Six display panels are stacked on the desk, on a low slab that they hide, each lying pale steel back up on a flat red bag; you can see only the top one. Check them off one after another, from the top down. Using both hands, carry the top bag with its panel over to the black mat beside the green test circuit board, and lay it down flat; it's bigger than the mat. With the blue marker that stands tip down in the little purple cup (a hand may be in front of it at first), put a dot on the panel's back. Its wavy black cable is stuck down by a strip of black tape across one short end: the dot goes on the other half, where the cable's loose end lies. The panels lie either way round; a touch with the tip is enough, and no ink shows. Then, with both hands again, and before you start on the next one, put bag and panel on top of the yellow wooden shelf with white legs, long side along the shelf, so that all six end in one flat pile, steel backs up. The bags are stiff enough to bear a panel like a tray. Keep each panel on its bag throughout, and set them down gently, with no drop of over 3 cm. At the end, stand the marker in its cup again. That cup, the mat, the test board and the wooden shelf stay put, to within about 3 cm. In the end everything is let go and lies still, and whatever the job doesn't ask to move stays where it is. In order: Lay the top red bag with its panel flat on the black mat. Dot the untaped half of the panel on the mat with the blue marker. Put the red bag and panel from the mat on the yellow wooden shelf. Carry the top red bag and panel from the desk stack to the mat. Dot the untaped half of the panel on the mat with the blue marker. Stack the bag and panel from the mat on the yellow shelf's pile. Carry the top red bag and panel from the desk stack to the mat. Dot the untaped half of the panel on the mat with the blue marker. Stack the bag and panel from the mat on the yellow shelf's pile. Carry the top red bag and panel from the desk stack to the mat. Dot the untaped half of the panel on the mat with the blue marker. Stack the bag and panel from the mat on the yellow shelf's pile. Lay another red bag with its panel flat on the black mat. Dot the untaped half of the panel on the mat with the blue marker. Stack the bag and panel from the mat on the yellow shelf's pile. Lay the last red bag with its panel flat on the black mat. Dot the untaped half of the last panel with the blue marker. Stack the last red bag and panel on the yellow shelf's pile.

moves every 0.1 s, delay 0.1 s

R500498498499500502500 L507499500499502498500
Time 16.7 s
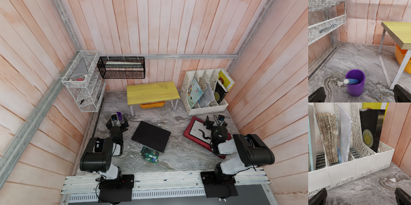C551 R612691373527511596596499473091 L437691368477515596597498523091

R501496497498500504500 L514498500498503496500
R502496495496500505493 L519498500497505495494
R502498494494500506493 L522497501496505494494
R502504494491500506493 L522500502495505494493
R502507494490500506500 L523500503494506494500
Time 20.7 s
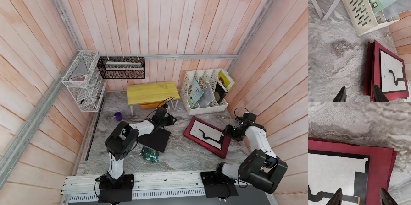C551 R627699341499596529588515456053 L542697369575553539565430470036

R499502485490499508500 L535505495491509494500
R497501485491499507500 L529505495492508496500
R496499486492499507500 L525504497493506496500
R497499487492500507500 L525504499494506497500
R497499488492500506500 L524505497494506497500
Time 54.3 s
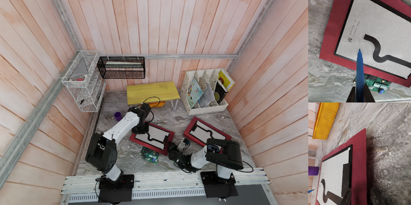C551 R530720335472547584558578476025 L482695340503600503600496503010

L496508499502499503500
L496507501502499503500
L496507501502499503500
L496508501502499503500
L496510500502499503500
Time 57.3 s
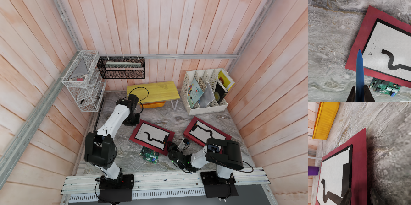C551 R530720335472547584558578476025 L464687353505600508600495500011

L465489525502505497500
L465489526502504497500
L465490526502504497500
L465490525502504497500
L465490524502504497500
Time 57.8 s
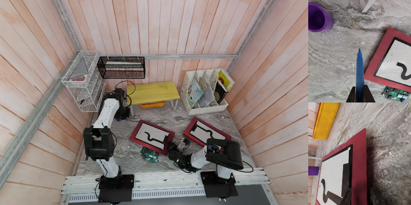C551 R530720335472547584558578476025 L449686364507599511600492500011

L477491515501504498500
L477491515501503498500
L476491514501503498500
L472491517
L477493511500501499500
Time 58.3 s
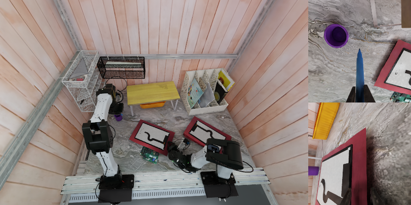C551 R530720335472547584558578476025 L438684372509599514600491500010

L484496507
L488498505499501499500
L486499505
L485499505
L488497504
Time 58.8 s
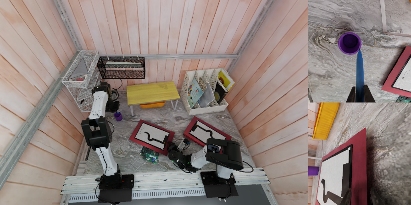C551 R530720335472547584558578476025 L432686375509599513600491501010

L491497504
L492497504500500499500
L491498504
L490499504
L491498503
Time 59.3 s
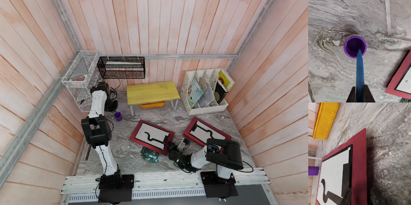C551 R530720335472547584558578476025 L430687378509599513600491501010

L493497501
L495495500
L496494500
L497494500
L497495500
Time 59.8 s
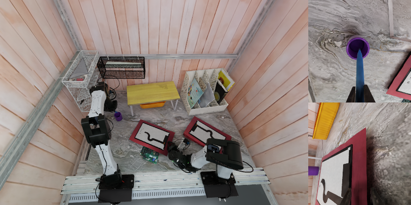C551 R530720335472547584558578476025 L429687378509599513600491501010

L497495499
L497496499
L498498499
hold
hold
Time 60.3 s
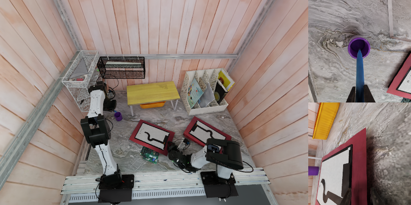C551 R530720335472547584558578476025 L428686378510599513599490501010

hold
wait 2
L502509500
L503519500499499500500
L504528501
L506531504
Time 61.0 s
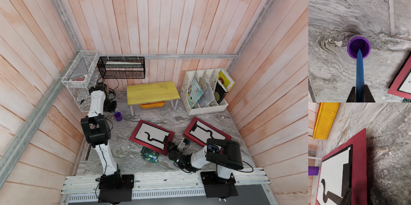C551 R530720335472547584558578476025 L428690377511599511599489501010

L505530508
L504530511
L504528512503499500500
L505526511
L505518508
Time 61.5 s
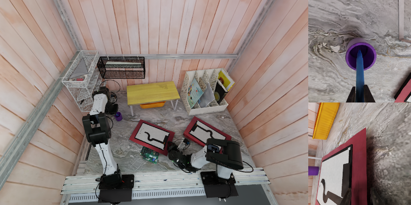C551 R530720335472547584558578476025 L428701379511599511599489501010

L505511506
L505506504
L505505501
L505505500499499500526
L505505499499499500526
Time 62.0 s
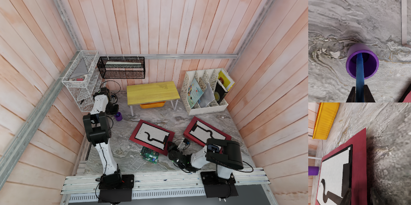C551 R530720335472547584558578476025 L428702381510599514599490501020

L504505499499499500516
L502504499
L500502499
hold
L500490500501501500500
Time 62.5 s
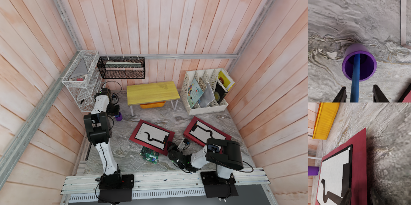C551 R530720335472547584558578476025 L429703381511599513599489502036

L500479499
L511469494503502492500
L522460489504503484500
L533465483507503478495
L539467479510504475495
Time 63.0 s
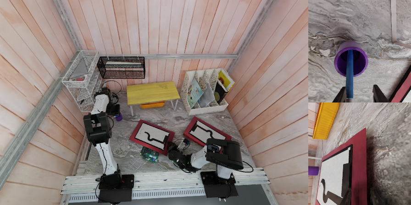C551 R530720335472547584558578476025 L435699379521597513598478501034

L541474477511504474494
L540478483513503473500
L539481487515503473494
L538481489516503473500
L533488492516503475500
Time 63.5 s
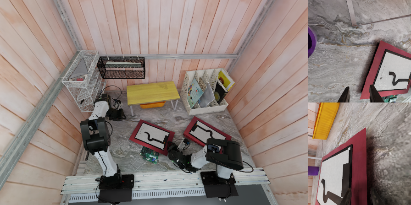C551 R530720335472547584558578476025 L451699367551584517586449497024

L528495495516503477500
L523506497516502479500
L519511500516501480500
L516511503516501482500
L513508508516501483500
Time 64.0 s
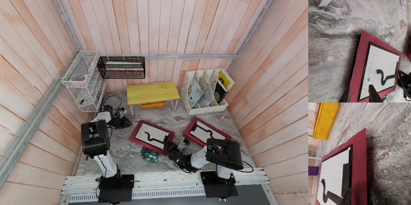C551 R530720335472547584558578476025 L461708360570567523570430491024

L508503510514501487500
L506506508511500489500
L505505506510500490500
L505506504508500491500
L504505504507500491500
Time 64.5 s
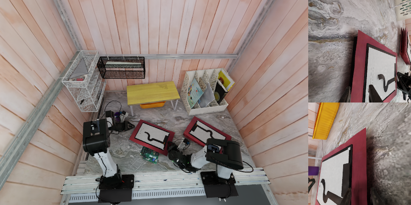C551 R530720335472547584558578476025 L465715360578556527561423484024

L502499505507500494500
L501498505507500495500
L500498505506500496500
L500501504505500496500
L500502503505500496500
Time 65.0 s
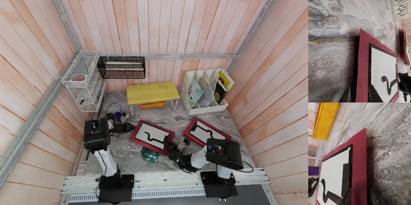C551 R530720335472547584558578476025 L466717361580552529559421481024

L500503502505501497500
L500500503505501497500
L499497504505500497500
L499495503504500497500
L499495502503500498500
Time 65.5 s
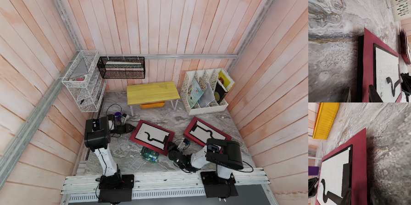C551 R530720335472547584558578476025 L466720361581551530558421479024

L499495502503500498500
L499495501502500498500
L499496501
L499496501
L499497500
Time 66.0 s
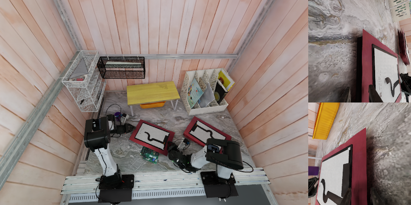C551 R530720335472547584558578476025 L466719361581549531557420479024

L500498500
hold
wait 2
L503500499
R500500500501501500500 L505502498499500500500
L507502497
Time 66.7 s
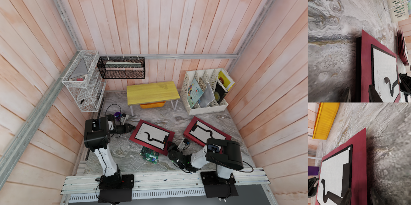C551 R530720335472547584558578476025 L466719361582549531556420479024

L507501498498499500500
L508501499500500500500
L510500499501501501500
L509501499
L507500500
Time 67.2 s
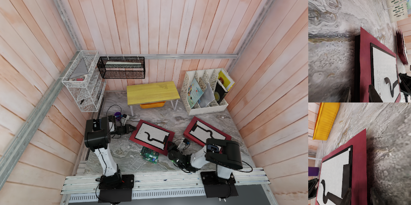C551 R530720336472546584558578476025 L468719360582547532555419477024

L503501500
L502501500
hold
R500501500499500500495 L502501500500499503495
R500500500499500500495 L501501500500499503495
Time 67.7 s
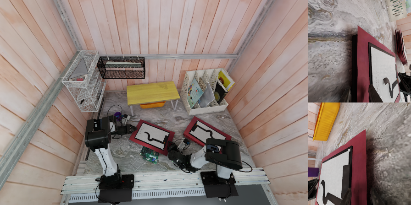C551 R531720336473546584557578476024 L469720360583547531555419478022

R500500500499500500494 L500500501500499502494
R499500500500500500494 L499499502500500501494
R499499500500500500494 L500499502500500501494
R499500500500500500494 L500500501500500501494
R500500500500500500494 L500500502501500501494
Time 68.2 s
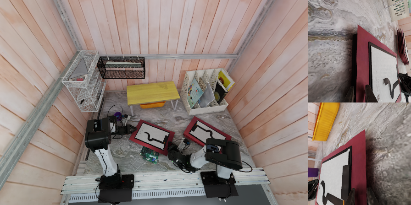C551 R531720336473547584558578475015 L469720360581549532556420478014

R500500500500500500495 L500500501501500500495
R500500500500500500495 L500500501500500500495
R500500500500500500507 L500500501500500500495
L500500500500500500507
hold
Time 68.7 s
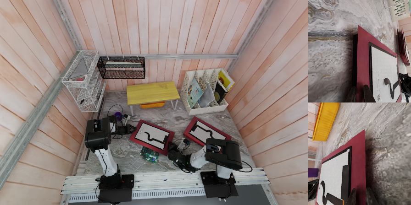C551 R531720336473547584557578475014 L469720360581549532556420478011

hold
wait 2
R499488500 L500489501
R498477501501500501500 L500479501501500500500
R496467499500497499500 L500467502501499500500
R493461498500494498500 L499460503500498500500
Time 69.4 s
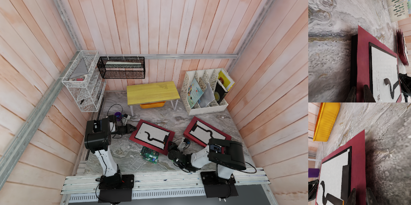C551 R531716336473547584557578475014 L469716360581549532557420479011

R490459504499489496500 L496457503497495499500
R487460509498483495500 L492456504495491499500
R485461517498479496500 L488460505495488499500
R482463522499477497500 L485463505496486499500
R481465524500476498500 L485466506496485499500
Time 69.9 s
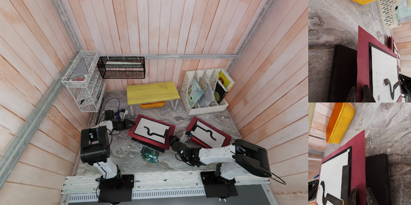C551 R530700343466548581559578479014 L467700361577550539559420485011

R480464525501476498500 L485465507497485499500
R480461525501476499500 L486464508498485498500
R479458525502475500500 L486462509499485498500
R478456526503475500500 L486460509500484498500
R478455526504475501500 L486459510501484499500
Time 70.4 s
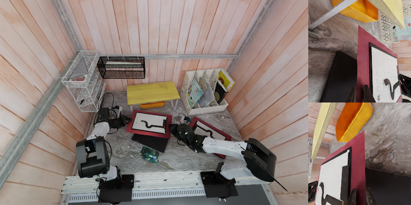C551 R528688357453550573562577487014 L462688363568552551561420499011

R478454529504475502500 L486458511502484499500
R478455533504476502500 L486459513502484500500
R479460533504479502500 L487464517502486500500
R481464532504481502500 L490467520502488500500
R484472522503485503500 L493475518502491501500
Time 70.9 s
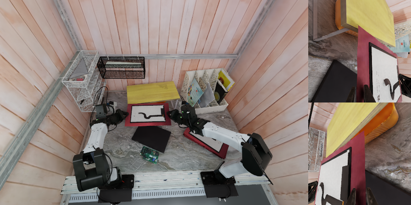C551 R524675373441550564564577499014 L458675367558551563560420510011

R487476525503487502500 L496479522502493501500
R490479529503489502500 L497482526503494501500
R491481529504490502500 L497484528504496501500
R492486531504492502500 L500489535504498501500
R495489534504493502500 L502492540505500501500
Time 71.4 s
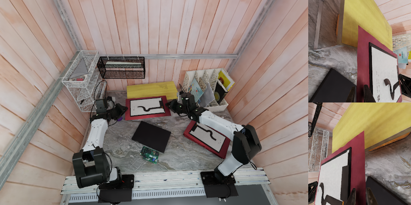C551 R523671385436550558563577502014 L457670374553553567559421516011

R496489538505494502500 L502492544506500501500
R496490540505495502500 L503492547507501501500
R497489541506496502500 L503492549507502501500
R497489538506496502500 L503492547508502501500
R498490539506496502500 L504493547508502501500
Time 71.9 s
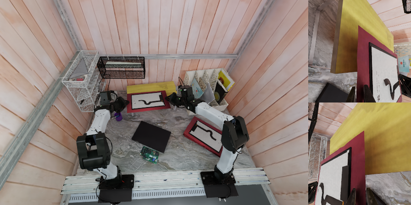C551 R523673402436551557563577502014 L457672390552553567559421517011

R498491540505496502500 L504494547507502501500
R498490532505497502500 L504492540507502501500
R498491532505497502500 L504493539507502501500
R498492529505497502500 L504494536507502501500
R497492527505497502500 L503493534507502501500
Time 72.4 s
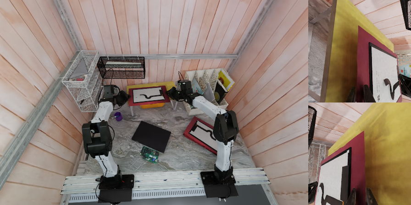C551 R524673416436550558563578503014 L458672404552553567559421516011

R498494523504497502500 L504495530506502501500
R498493520503497502500 L504496526505502500500
R497492519504497502500 L503494526506502501500
R497493516503497502500 L503494523505503501500
R497494510503497502500 L503495517505503501500
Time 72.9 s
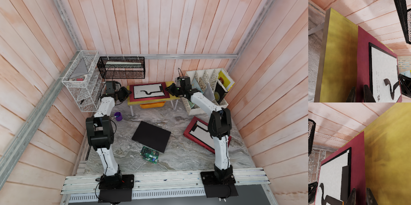C551 R524674424436549559563578503014 L458673413552552568559421515011

R497494509503497502500 L503495515505503500500
R496495508503497501500 L502496514505502501500
R497494510503497501500 L503495516505503501500
R497495511503497501500 L503496516505503501500
R498495511503498501500 L503496516505503501500
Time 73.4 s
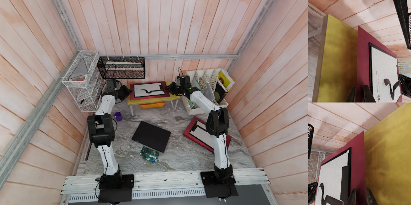C551 R524674428436550558563578503014 L459673416552552568559421516011

R498496508503497501500 L503496513505503501500
R498495505503498501500 L503496511505503501500
R497494503503497502500 L503495509505503501500
R497494503504497502500 L503494508506503501500
R497493503504497502500 L502494508506502501500
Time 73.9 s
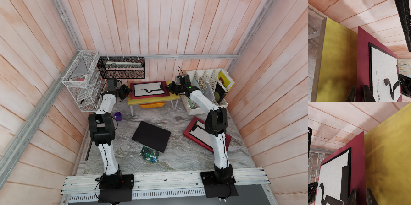C551 R524675429436550558563578502014 L459674417552553567559421516011

R496493503504497502500 L502494508506502501500
R496493503504497501500 L502494508506502501500
R496494502503498501500 L501494507506502501500
R496494501503498501500 L501494505505502501500
R497495500 L500495503504502500500
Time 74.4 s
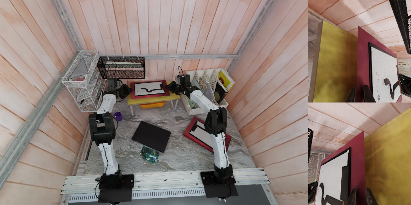C551 R525674430435549559563578504014 L459673419552551568560421513011

R498496499 L500497502
R498498498
R498499498
R498499498
R497499498
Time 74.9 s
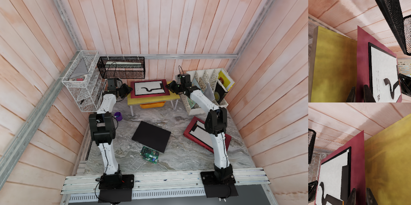C551 R525674431435548559562578505014 L459672420553549569560421510011

R498499498
R498499498
R498499498
R498499498
R498499498
R498499498
R498499498
R499499498
R499499499
R499500499
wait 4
R499505499 L501506498
R499510498 L500512498
R499514499501500500500 L500516499501500500500
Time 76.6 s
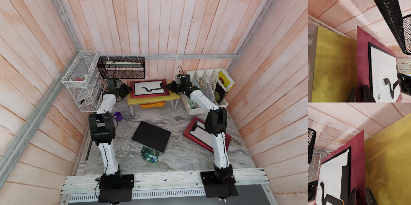C551 R525675431435548559562578506014 L459673419553549569560421510011

R500514499 L500518499
R500506500503500500514 L500511501503500500515
R500499501503500500512 L500503502503500500515
R501495501503501500507 L500502501503500501509
R504498502 L498505500
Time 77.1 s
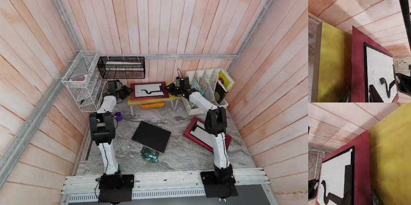C551 R523679430434547558562579507026 L459676420554547569560420508025

R505498502 L498506498
R505498502 L498507498
R510498502501501500500 L493507497
R515498502500500500500 L487503496499501501500
R522498503 L481501497498500501500
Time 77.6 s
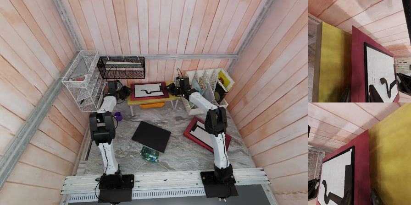C551 R523679429433546558561579508026 L459677419555547569560420506025

R528498505499501500500 L476502497497499500500
R529492496 L478494490497498501500
R530485487498503499500 L484485483498498501500
R528481476497504498500 L494479470499500501500
R525477469498504498500 L501474459499501501500
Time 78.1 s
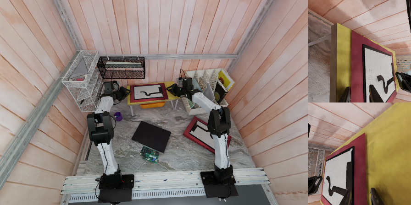C551 R529676425433548557562578507026 L455677415556548567559420507025

R521484476498504498500 L501476463
R522494475496505497500 L502483463500502502500
R524503474494506496500 L504494460499503502500
R524510476493506495500 L504502463497502501500
R524505473494506495500 L505499462498502501500
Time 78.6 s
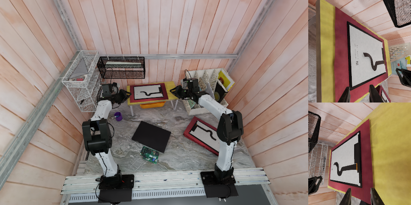C551 R534671411434551556563577504026 L459671401560547564560420503025

R525502470494507495500 L507495460499503502500
R525504466493507495500 L508495458500503502500
R525504465493506494505 L511495458499503502505
R525505465492506494505 L512498459498503501505
R526509462491506494500 L515501459497503501500
